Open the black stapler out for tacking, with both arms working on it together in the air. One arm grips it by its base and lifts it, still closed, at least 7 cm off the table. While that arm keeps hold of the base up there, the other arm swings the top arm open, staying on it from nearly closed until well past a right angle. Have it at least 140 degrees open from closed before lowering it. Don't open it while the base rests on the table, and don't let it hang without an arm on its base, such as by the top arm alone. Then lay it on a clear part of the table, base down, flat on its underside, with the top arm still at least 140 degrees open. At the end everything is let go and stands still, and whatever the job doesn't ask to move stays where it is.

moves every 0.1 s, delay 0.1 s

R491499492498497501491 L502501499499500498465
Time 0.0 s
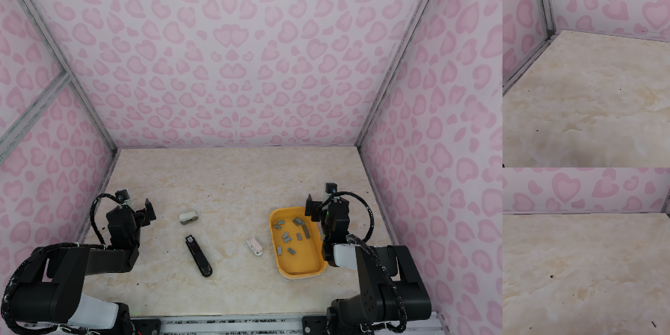C551 R561694376505530595600496496094 L394697369468531590594502533094

R482497485497494502491 L504503499497500496465
R472495477496491504494 L506504498496500494481
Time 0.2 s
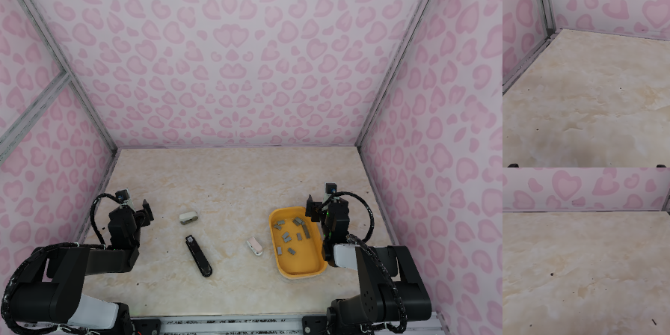C551 R560694375504532595600496497088 L394698369468532589594502533069

R465493473496489505500 L509500498496500492500
R467498474494490505500 L510496500498500492500
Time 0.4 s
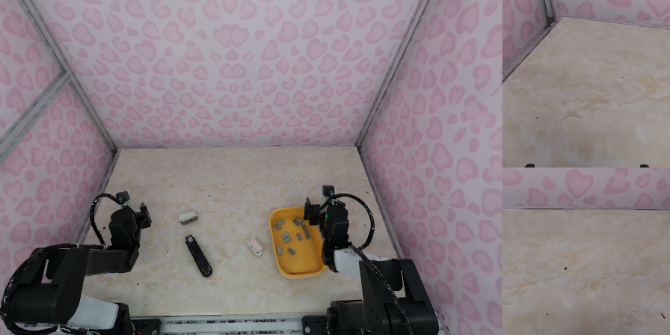C551 R556692372499532595600497502085 L394700367469537588594501533059

R467503472492490505500 L511494502498500492500
R466506471491491505500 L511494503498500492500
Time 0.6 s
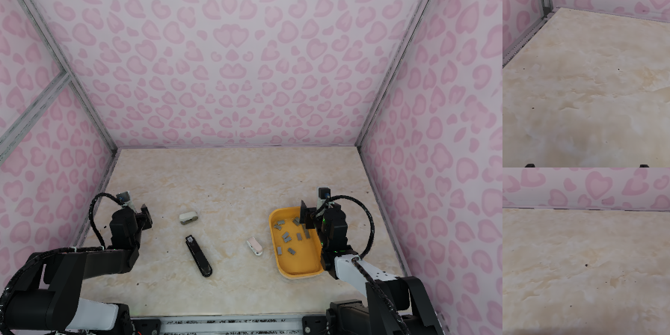C551 R550690368493533594600499508085 L395701367470540587594499533059

R464506469491490505500 L512494502497500491500
R476507477492494504500 L509493502499500493500
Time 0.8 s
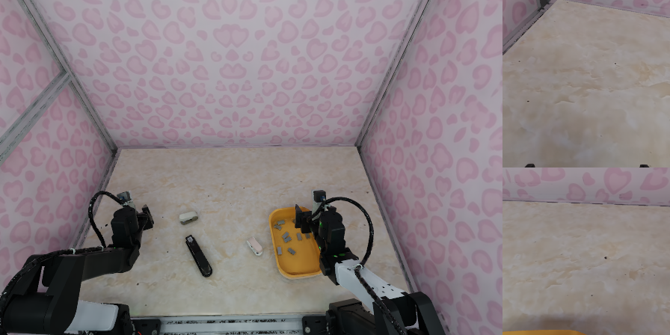C551 R544690363485535592599502515085 L397701366471543586594497533059

R479507478492496503500 L509493502498500493500
R476508476492496503500 L510493501497500492500
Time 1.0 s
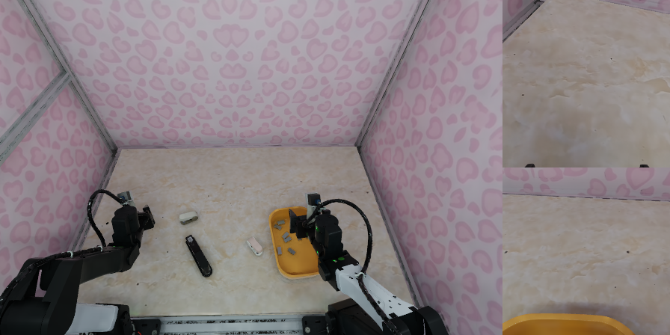C551 R539690360480538590598504520085 L398702366472546585594494534059

R469505471493494503500 L512491502497500491500
R480503479495497502500 L510490503499500493500
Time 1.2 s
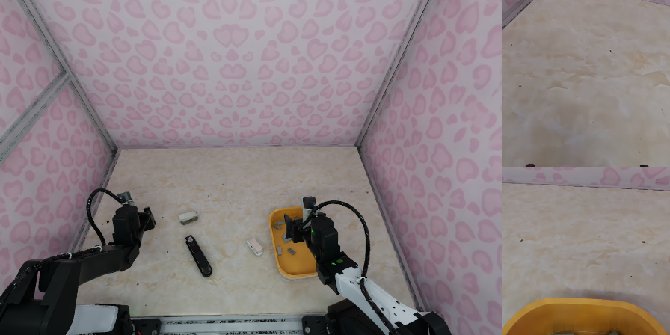C551 R534690355474540588597506525085 L399702365474549583594492534059

R483505480494498501500 L510492501498499493500
R480506479494499501500 L511493499497499493500
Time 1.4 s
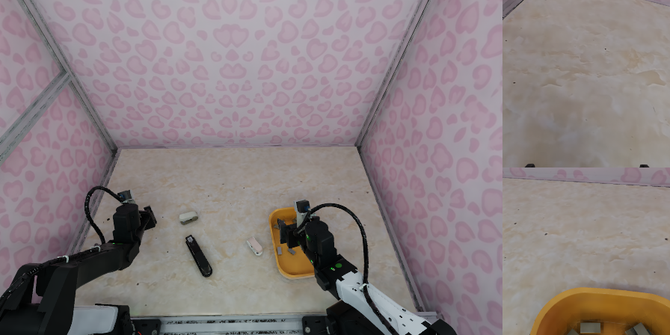C551 R529690352470542586595508530085 L400702365475551582593490534059

R471502475495496502500 L513491500497500492500
R481498483497499502500 L510489502498500493500
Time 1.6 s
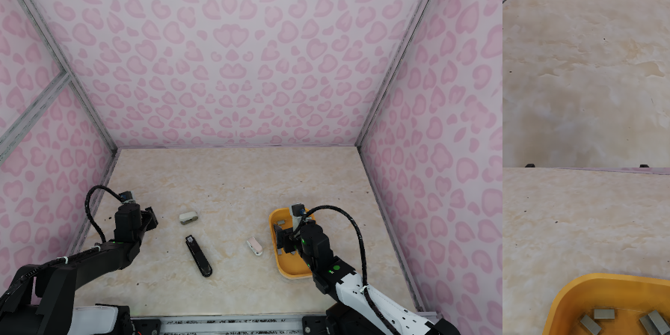C551 R524692347466545583594508534085 L402703364477554581593488535059

R483497486497501502500 L510490501497499493500
R479495485498500502500 L511491499496499493500
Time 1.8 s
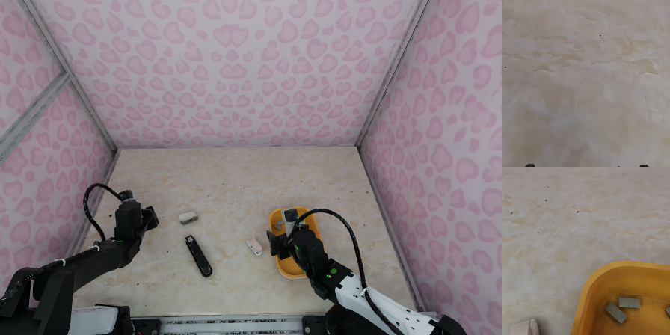C551 R520693343463547580592509537085 L403702364478557579592486535059

R469493480498498503500 L513490498496499492500
R479489489500500503500 L510490499498499494500
